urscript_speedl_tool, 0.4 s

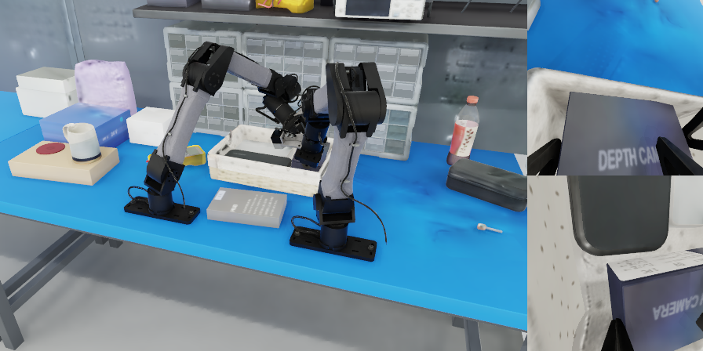R 122 566 1094, -8 89 45, 36 -39 85, 0. L 144 542 1200, 67 63 -39, -30 -25 -92, 88. Camera 635, 0 48 88, 100 0 0

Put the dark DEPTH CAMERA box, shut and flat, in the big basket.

speedl(in_tool([-0.005, -0.023, 0.002, 0.04, -0.02, 0.02]), a=5) # right
rq_move(255) # right
speedl(in_tool([0.008, -0.008, -0.007, 0.01, 0.00, 0.02]), a=5) # left
rq_move(10) # left
